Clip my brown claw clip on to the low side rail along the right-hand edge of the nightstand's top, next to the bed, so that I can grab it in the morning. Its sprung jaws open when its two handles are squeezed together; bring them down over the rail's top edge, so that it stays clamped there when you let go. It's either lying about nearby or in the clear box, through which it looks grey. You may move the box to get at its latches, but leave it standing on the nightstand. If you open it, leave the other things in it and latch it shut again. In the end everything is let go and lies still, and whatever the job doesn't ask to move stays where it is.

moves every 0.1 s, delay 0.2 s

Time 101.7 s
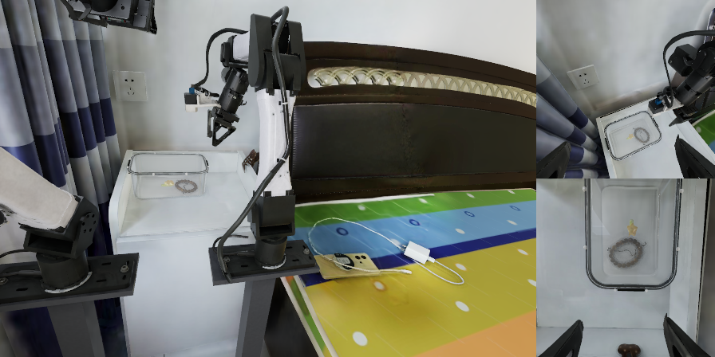C526 R471568440467594490467499595070 L433503406506543590600500493092

R503506501
R500505500
R499504500
R499502499
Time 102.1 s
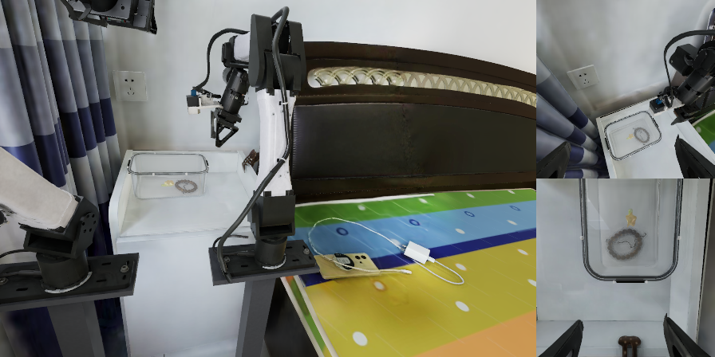C526 R473569441470595491469499595070 L433503406506543590600500493092

hold
hold
hold
hold
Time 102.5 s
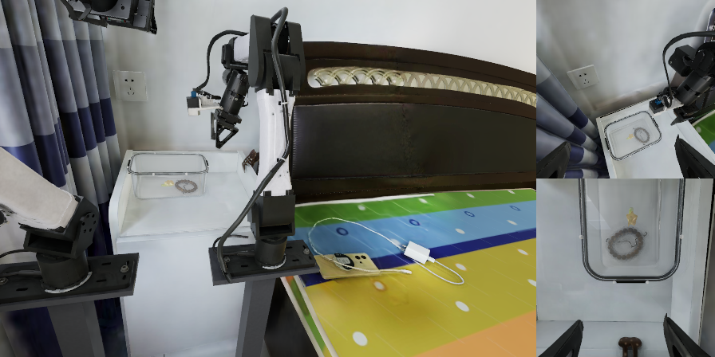C526 R473570441470595490469500595070 L433503406506543590600500493092

hold
hold
hold
hold
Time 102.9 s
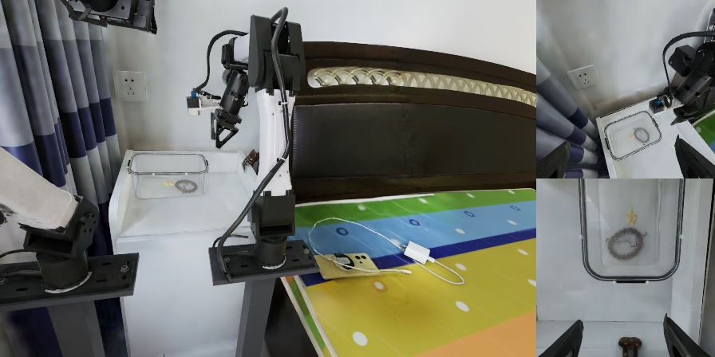C526 R473570441470595490469500595070 L433503406506543590600500493092

hold
hold
hold
hold
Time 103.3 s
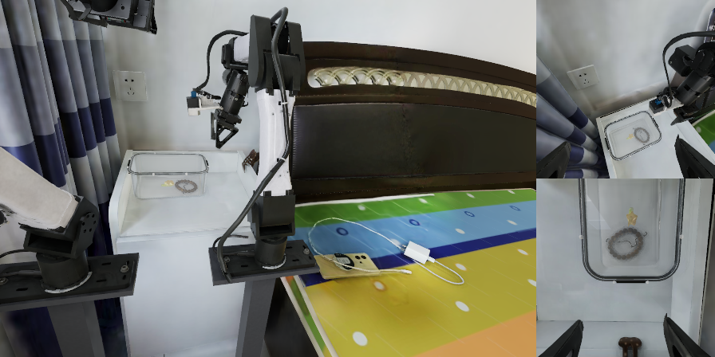C526 R473570441470595490469500595070 L433503406506543590600500493092

hold
hold
hold
hold
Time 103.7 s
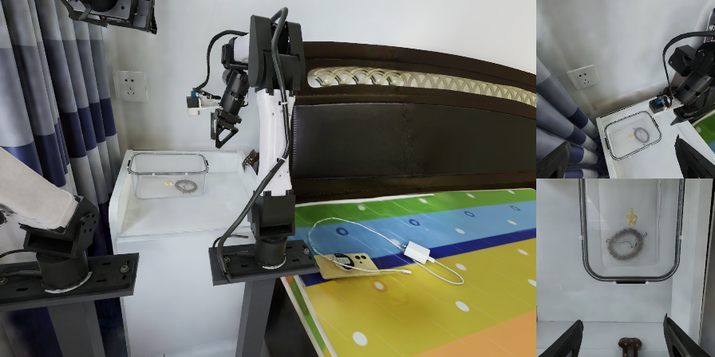C526 R473570441470595490469500595070 L433503406506543590600500493092

done
